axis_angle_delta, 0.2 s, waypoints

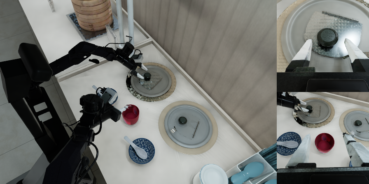R 299 -169 228, 87 23 -43, 26 -96 1, 62. L 584 37 29, 47 -74 -48, -84 -54 1, 62. Camera 113 -559 920, 33 47 -82, 81 -59 -1

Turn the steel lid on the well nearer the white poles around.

right position: 0.0 0.0 0.0; gripper: 6.3
left position: -1.2 1.3 4.1; rotation: -0.12 -0.84 0.52 1.7; gripper: 6.3
